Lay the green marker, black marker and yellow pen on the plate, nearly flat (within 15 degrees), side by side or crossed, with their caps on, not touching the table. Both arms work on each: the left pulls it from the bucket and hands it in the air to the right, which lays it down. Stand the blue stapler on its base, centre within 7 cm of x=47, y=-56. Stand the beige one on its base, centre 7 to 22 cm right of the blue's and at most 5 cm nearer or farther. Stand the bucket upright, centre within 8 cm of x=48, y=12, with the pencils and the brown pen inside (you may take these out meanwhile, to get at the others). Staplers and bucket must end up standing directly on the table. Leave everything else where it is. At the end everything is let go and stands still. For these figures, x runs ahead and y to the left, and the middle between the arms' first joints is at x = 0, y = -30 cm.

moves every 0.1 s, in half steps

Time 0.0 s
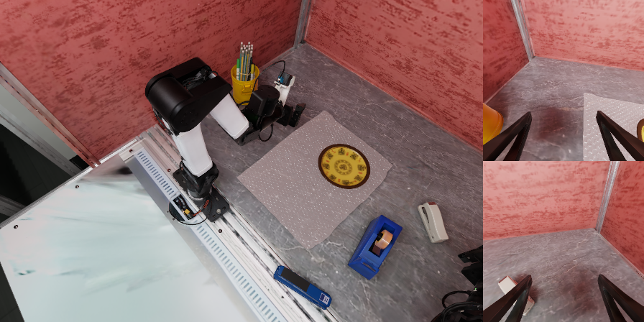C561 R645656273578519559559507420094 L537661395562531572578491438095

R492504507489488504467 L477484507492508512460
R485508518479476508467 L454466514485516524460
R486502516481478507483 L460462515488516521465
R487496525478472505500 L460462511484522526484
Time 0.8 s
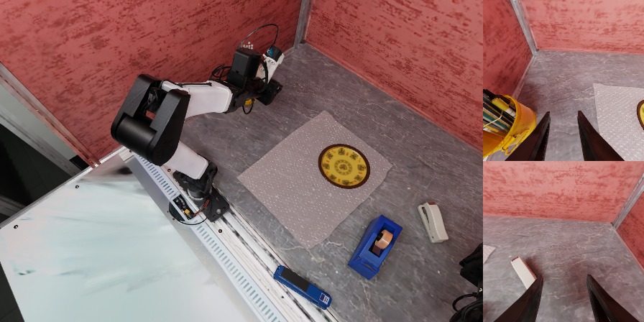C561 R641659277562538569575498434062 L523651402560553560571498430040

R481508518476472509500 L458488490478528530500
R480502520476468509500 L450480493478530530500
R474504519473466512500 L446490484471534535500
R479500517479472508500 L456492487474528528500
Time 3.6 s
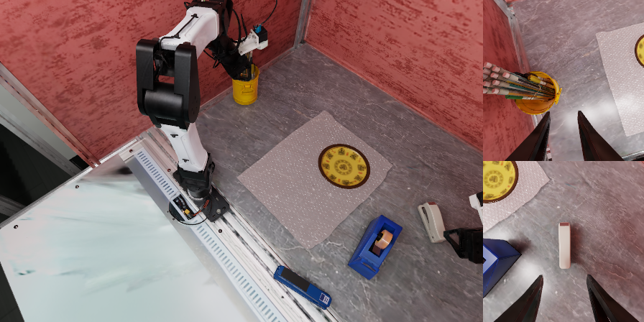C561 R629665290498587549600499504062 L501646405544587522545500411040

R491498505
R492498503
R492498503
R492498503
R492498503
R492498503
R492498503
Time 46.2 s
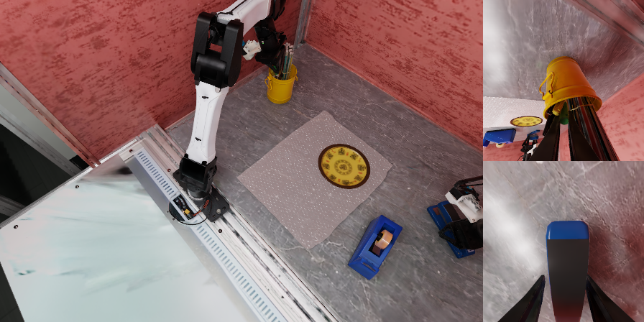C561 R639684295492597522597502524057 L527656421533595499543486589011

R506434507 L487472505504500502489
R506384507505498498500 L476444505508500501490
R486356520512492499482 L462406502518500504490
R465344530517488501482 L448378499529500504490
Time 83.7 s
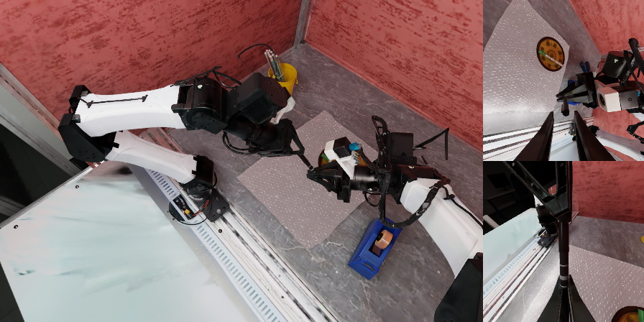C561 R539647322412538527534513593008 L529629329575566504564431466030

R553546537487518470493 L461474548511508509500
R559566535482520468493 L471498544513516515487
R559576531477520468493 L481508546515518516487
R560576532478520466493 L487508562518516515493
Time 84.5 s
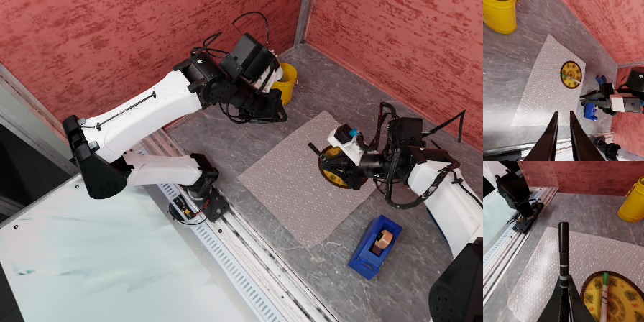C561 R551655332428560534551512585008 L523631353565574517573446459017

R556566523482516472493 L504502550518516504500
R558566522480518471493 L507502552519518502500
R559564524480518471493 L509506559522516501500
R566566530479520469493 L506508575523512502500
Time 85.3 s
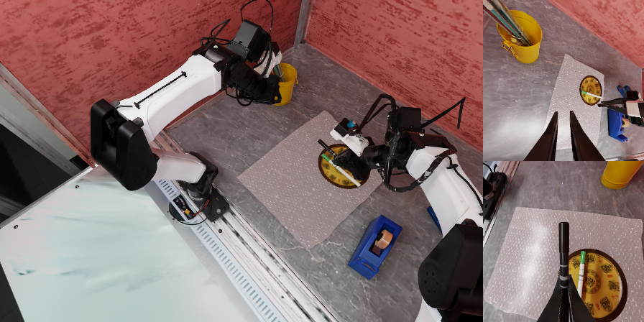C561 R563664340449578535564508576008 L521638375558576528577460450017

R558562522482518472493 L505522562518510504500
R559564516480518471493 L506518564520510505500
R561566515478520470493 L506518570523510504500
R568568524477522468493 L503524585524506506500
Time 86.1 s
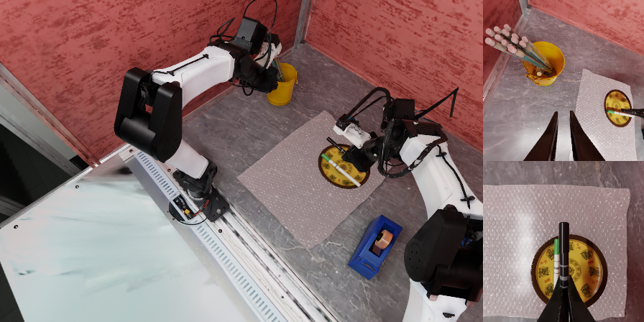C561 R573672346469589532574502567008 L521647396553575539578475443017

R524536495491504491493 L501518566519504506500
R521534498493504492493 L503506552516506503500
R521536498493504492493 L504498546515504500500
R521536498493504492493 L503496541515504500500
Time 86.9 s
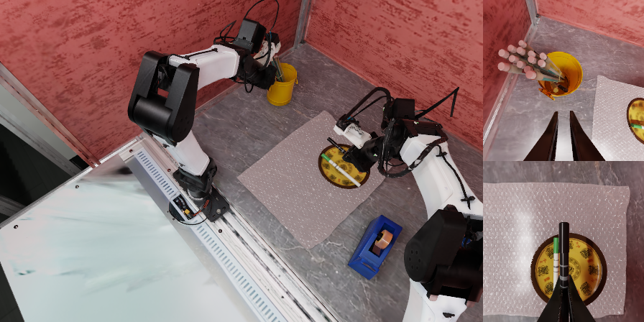C561 R573672346469590532574501567008 L520653406550574545579483440017

R519536497492504494493 L504490530511504500500
R519536497492504494493 L506490531511504500500
R518536499493504492493 L506486527510502498500
R518536499493504492493 L505484522508502497500
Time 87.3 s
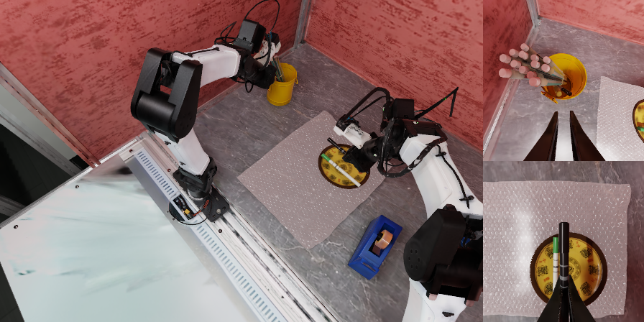C561 R574673346470590531574502567008 L520654408549574546579485440017

R518532499494502495493 L505482518506502496500
R516522498495502496493 L506484516505502498500
R513518499495502496493 L507484514505502498500
R513518499495502496493 L507484514505504498500
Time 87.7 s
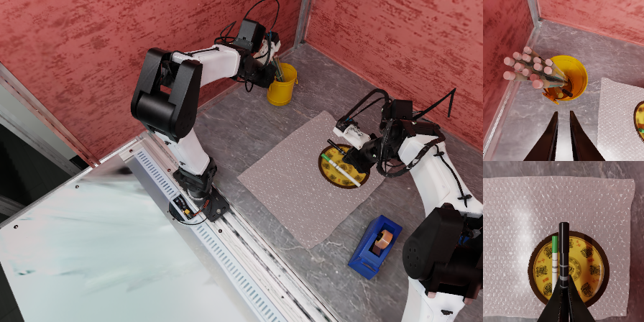C561 R574674346470591530575502566008 L520653409549573547579486440017

R513518499498502495493 L508484512503504497500
R514522498495502496493 L508484512503504497500
R514522498495502496493 L506486511
R514522498495502496493 L506488511
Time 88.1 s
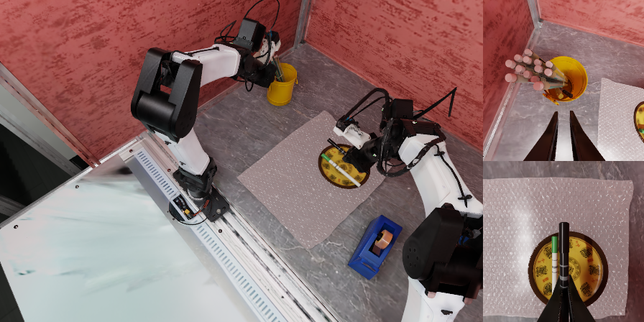C561 R574673346470591530575502566008 L520653409549573547579486440017

R514522498495502496493 L504488511
R514522498495502496493 L504488511
R514522498495502496493 L504488511
R512520497 L504488511
R509512500 L504488511
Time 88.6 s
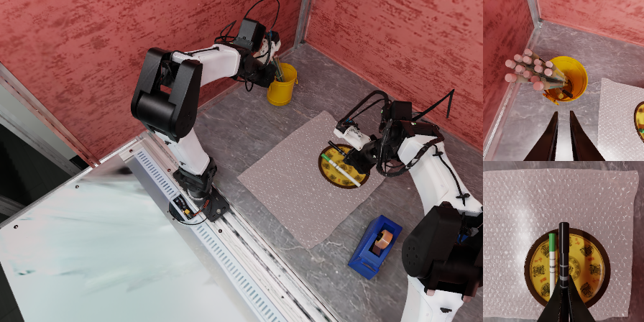C561 R575676346472591529575502566008 L520653409549573547579486440017

R504504500 L504488511
L504488511
L505490509
L505494504
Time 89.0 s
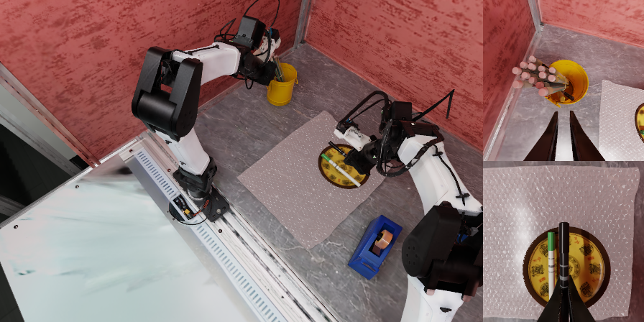C561 R576676346472592529575502566008 L520652411549572548579487440017

L504498500
L505498498
L505498498
L505498498
L505498498
L505498498
R500504500 L506504501510494502504
R500510500 L509508504520486509500
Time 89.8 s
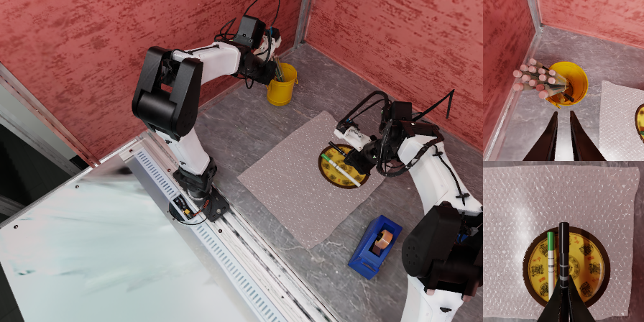C561 R576676346472592529576502566008 L521651411549572550579489439019

R502514501 L508516506529478513500
R502520501 L505518504532472517500
R501526498 L495510515534468513500
R502530496 L491500525533468510500
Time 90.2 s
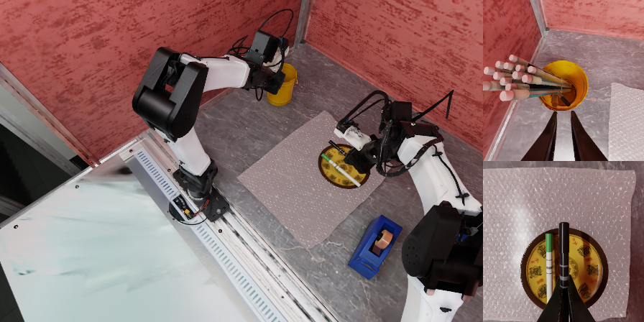C561 R576677347473591530576501566008 L524656410540568561583503444020

R502534495 L489502530524474504500
R502534495 L490508528516480503500
R502530495 L490516517508486501500
R500530496 L492520512504490502500
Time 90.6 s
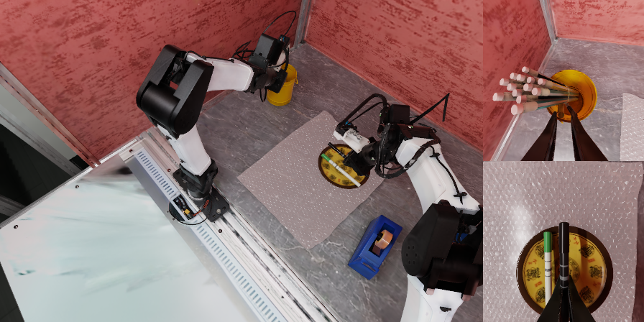C561 R576679346473591530576501565008 L525655415535563569586509449020

R500530496 L493520510502492501500
R500532496 L496522509500492500500
R501532494 L496522509500494500500
R500530496 L496518509500494500500
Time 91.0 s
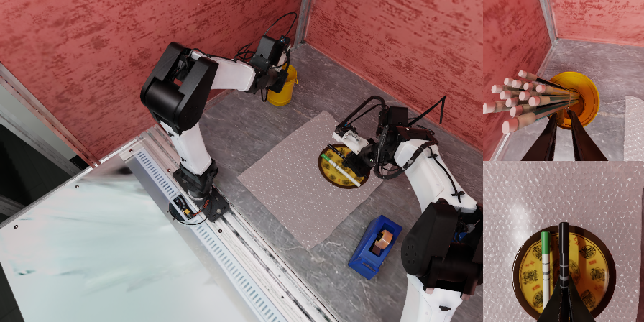C561 R576681347473591530576501565008 L526657416535562570586509450020

R501526494 L496518505499494502500
R500522496 L493516501497494501500
R499520493 L490516498497494503500
R499518493 L490514498497494503500
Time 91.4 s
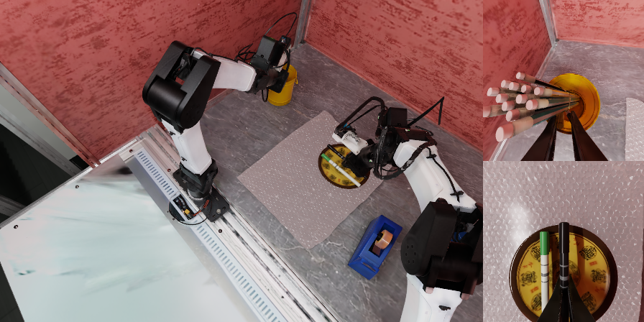C561 R576682347473591530576501565008 L526657417535562571586509450020

R499518493 L490514498497494503500
R499516493 L490514498497494503500
R499516493 L490514498497494503500
R499516493 L490514498497494503500
R499516493 L490514498497494503500
R499516493 L490514498497494503500
R499514493 L491514496497496503500
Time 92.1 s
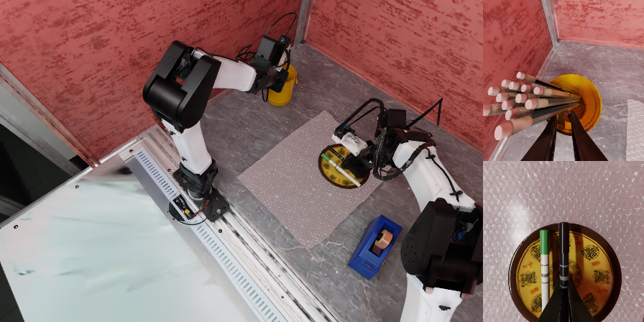C561 R576683346473592529576502565008 L526657418534561571587508451020

R499510497 L492514494
R501506498 L493514492
R500506500 L494514493
R501506498 L494514493
R501506498 L494514493
R500504500 L494514493
R501504498 L494514493
R501504498 L494514493
R501504498 L494514493
R501504498 L494514493
R501504498 L494514493
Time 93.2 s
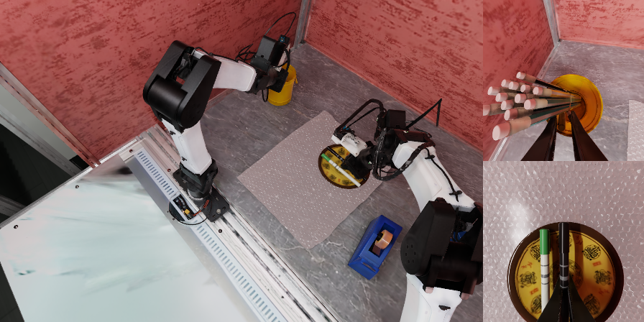C561 R576684346473592529575502566008 L525657418533561572588509452020

R499504497 L494514493
R499504497 L497512492
R501504498 L495512491
R501504498 L495512491494500504500
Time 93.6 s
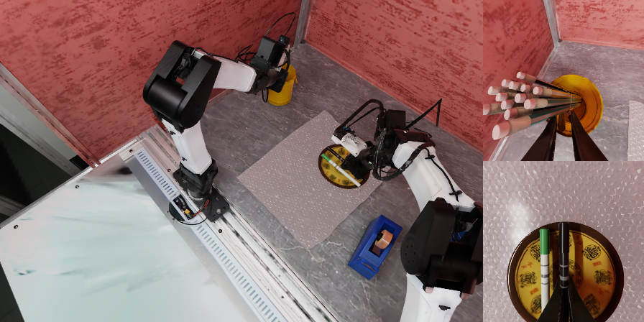C561 R576684346473592529575502566008 L526657418533561572588509453020

R500504500 L494512493494500504500
R501504498 L495512491494500504500
R498504499 L495512491494500504500
L495512491494500504500
L497512492494500504500
L495512491494500504500
L494512493494500504500
L494512493496500505500
L497512492494500504500
L495512491494500504500
L494512493494500504500
L494512493496500505500
L494512493494500504500
L495512491494500504500
L494510493488496512500
L492510494482492520500
L488506497479488528500
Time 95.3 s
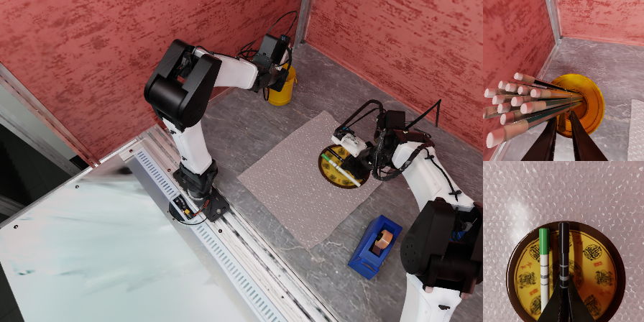C561 R576684346473592529575502566008 L525657418529565570588511454020

L486504496477486531500
L485504493482488525500
L487502494488492517500
L489500495494494508500
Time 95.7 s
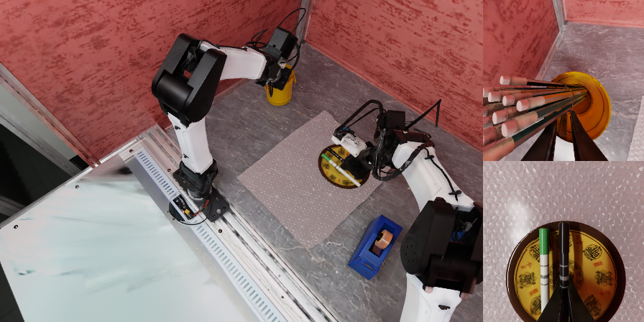C561 R576684346473592529575502566008 L524658417517573566589517458020

L496496498
L502494501
L505492502
L506488505
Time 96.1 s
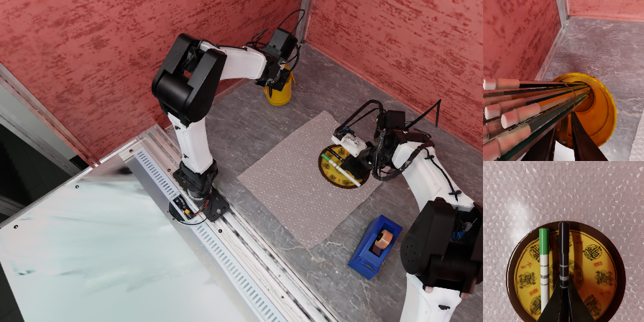C561 R576684346473592529575502566008 L523659417515574565589518459020

L506488505
L508488506
L509488504
L508488506
L508488506
L508488506
L509488504
L508488506
L506488505
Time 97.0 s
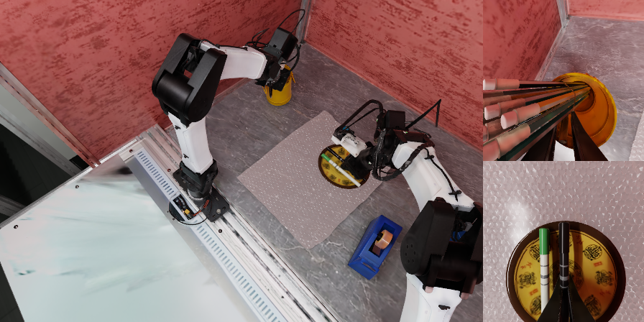C561 R576684346473592529575502566008 L523659417515575565589518459020

L507488503
L509488504
L506488505
L506488505
L508488506
L506488505
L506488505
L508488506
L508488506
L509488504
L512488503
L512486503
L514486504
L514486504
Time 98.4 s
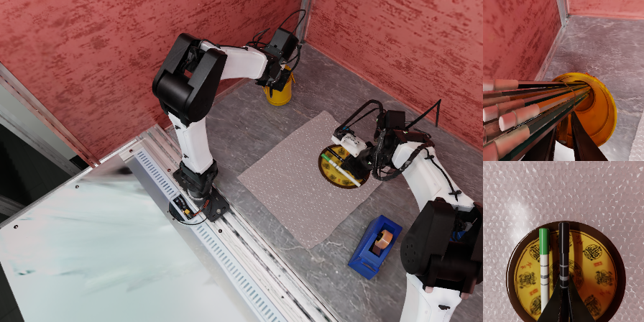C561 R576684346473592529575502566008 L523659416514575565589519459020

L514486504
L513486506
L513486506
L513486506
L513486506
L513486506502502495500
L513486506502502495500
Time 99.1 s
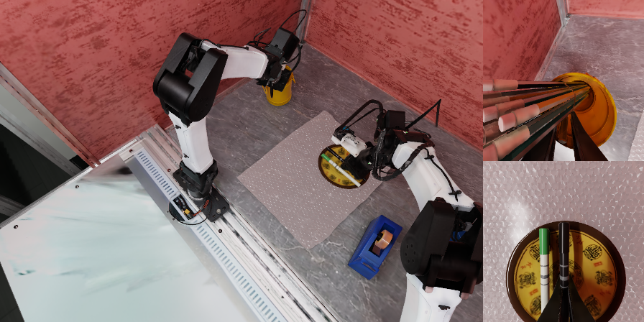C561 R576684346473592529575502566008 L523659416514575565589519459020

L511486505502502495500
L511486505502502495500
L511486505502502495500
L511486505502502495500
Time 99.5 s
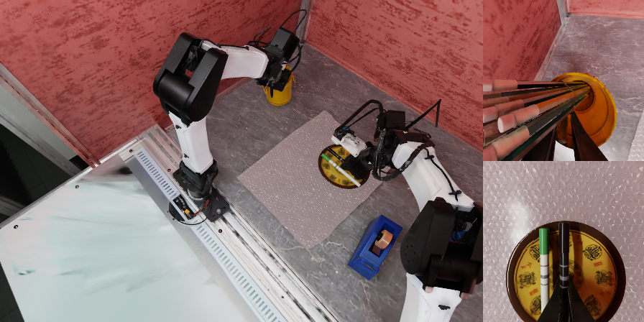C561 R576684346473592529575502566008 L523659416513575564589519459020

L511486505504502495500
L511486505504504495500
L510486507504504495500
L510486507504502495500
L510486507504502495500
L510486507504502495500
L510486507504502495500
L510486507504502495500
L510486507504502495500
L510486507504502495500
L508486506504502495500
L508488506504502495500
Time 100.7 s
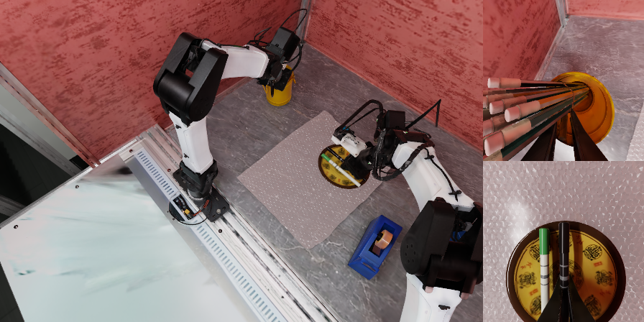C561 R576684346473592529575502566008 L524659416514575564589519458020

L506490505
L505490504
L505490504
L503490503
L503492503
L503492503
L503492503
L503492503
L503492503
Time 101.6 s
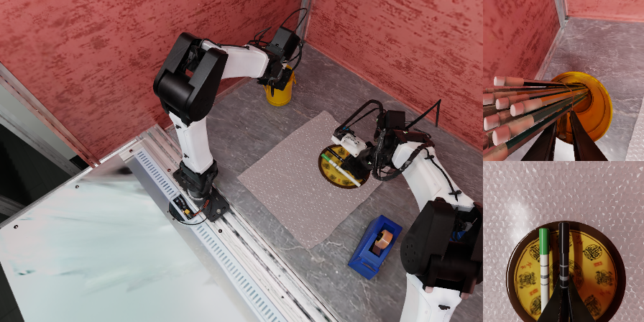C561 R576684346473592529575502566008 L524659417515575565589518458020

L503492503
L501494503
L501492503
L502494501500502496500
L504494500498504495500
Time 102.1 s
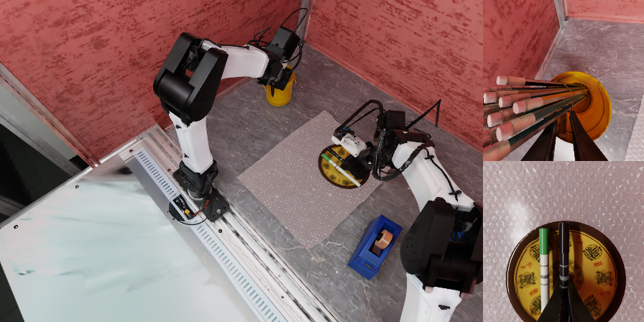C561 R576684346473592529575502566008 L524658417516575565589517458020

L503494497497506492491
L504496495497506492491
L501496498498504495495
L496494498
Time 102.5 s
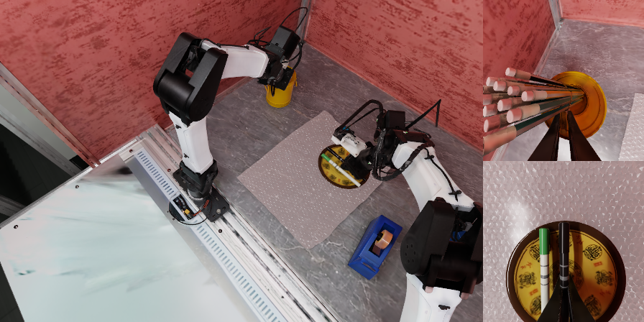C561 R576684346473592529575502566008 L526658416520575563588514455012

L494496499
L494496499
L492496499
L492496499
L492496499
L492494499
L492494499
L492496499
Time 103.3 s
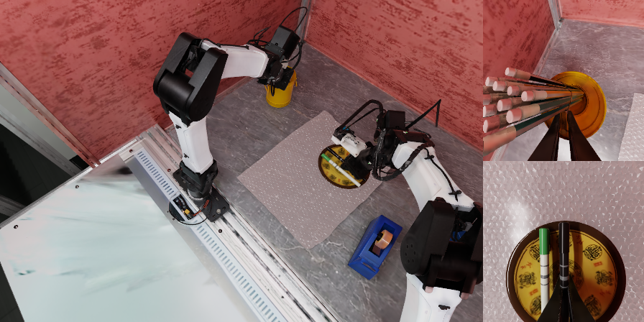C561 R576684346473592529575502566008 L526659416520575563588514455012

L494494499
L492496499
L492494499
L492496499
L492494499
L492494499
L494494499
L492496499
L492496499
L492496499
L492496499
L492494499
L494494499
L495496498
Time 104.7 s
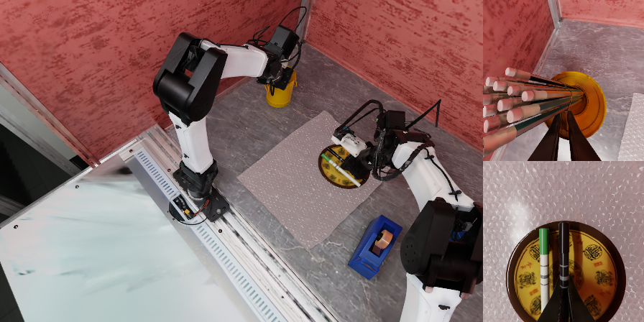C561 R576684346473592529575502566008 L526658416521575562588513455012

L495496498
L495496498
L495496498502500501488
L495496498502500501488
L495496498502500501492
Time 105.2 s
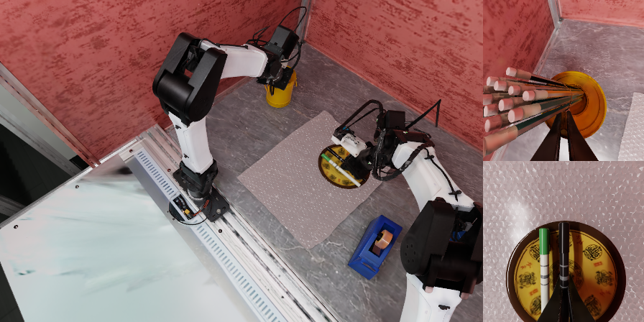C561 R576684346473592529575502566008 L526658416521575562588513455009

L496496500502500501492
L496496500502500501492
L496496498
L496496498
L496496498
L496496500
L496474489
L497452481
L497448481
L501450487
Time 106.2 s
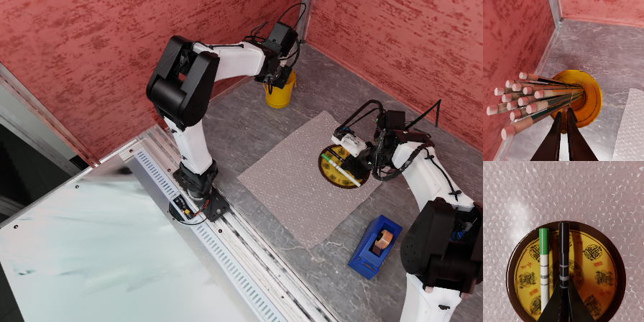C561 R576684346473592529575502566008 L524654413520576562588514454009

L506466496
L508478501
L509480504
L508480506503498497492
L508480506503498497492
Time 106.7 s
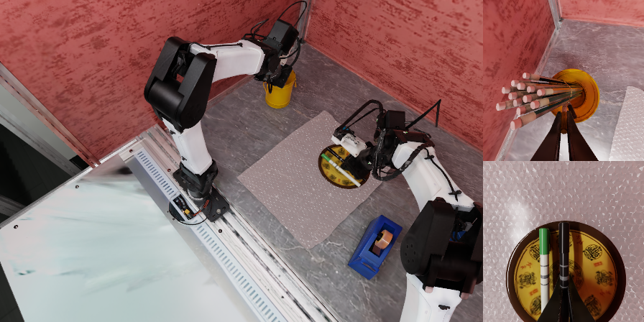C561 R576684346473592529575502566008 L524653413520577561588514454009

L508480506504498495492
L508480506506498496492
L510482507506498496492
L510482507506498496492
L510482507506498496492
L510482507506498496492
L508482506506498496492
L508482506504498495492
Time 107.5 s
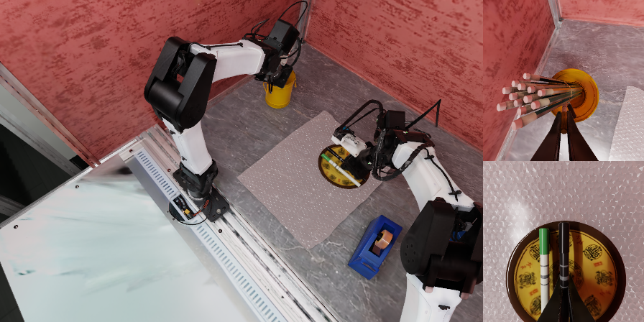C561 R576684346473592529575502566008 L524653412520577561588514454009

L507482508504498495492
L507482508504498495492
L507482508504498495492
L506484507504498495492
L506484507504498495492
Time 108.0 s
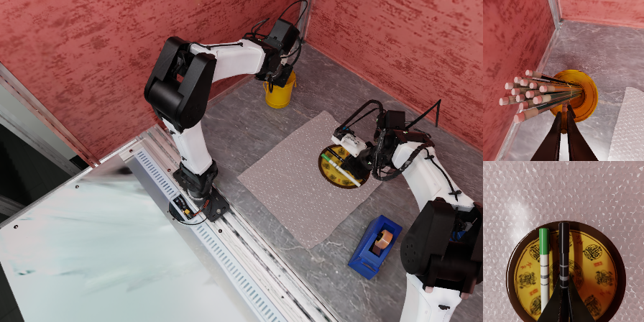C561 R576684346473592529575502566008 L524653413520576561588514454009

L506486507
L506486505
L506486505
L505488504
L504488506
L504488506
L504488506
R500500500500500500514 L500462491
R500500500500500500510 L497436477
